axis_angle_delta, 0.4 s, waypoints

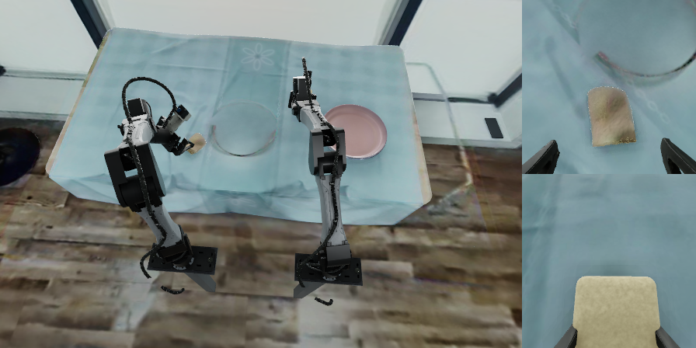R 670 -143 23, 77 -12 -63, -14 -99 1, 54. L 399 287 89, 48 -43 -76, -68 -73 -2, 92. Camera -187 -8 986, 46 1 -89, 7 -100 2

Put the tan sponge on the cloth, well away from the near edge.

right position: 0.2 0.1 0.0; rotation: 0.53 -0.76 0.38 0.8; gripper: 5.0
left position: 0.4 -0.4 -0.9; rotation: 0.07 0.00 1.00 0.9; gripper: 9.2
